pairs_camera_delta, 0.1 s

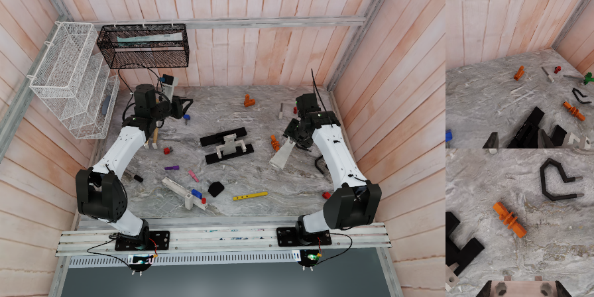R 273 -42 913, 1 14 99, 85 52 -8, 50. L -133 -180 900, 66 -42 62, 75 33 -57, 32. Camera 966, -1 -49 -87

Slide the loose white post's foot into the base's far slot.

R: position x=-42 y=-70 z=-34 rotation rx=+16.5 ry=+0.5 rz=-13.8 grip=-42 | L: position x=+52 y=-3 z=-4 rotation rx=+12.6 ry=+13.1 rz=+8.0 grip=-2
